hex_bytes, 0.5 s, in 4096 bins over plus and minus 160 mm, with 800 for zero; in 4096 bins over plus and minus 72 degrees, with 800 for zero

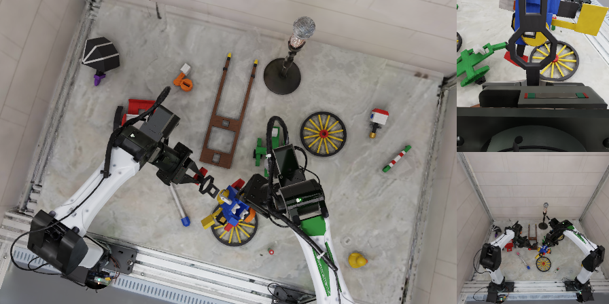R 42 910 8, -53 84 -5, -75 -45 49, 32. L -79 972 63, 65 67 -37, -56 8 -83, 15. Camera 1139, 0 99 13, 100 0 0

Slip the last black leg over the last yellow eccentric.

800800800800800800C948027F781A800800800FFF
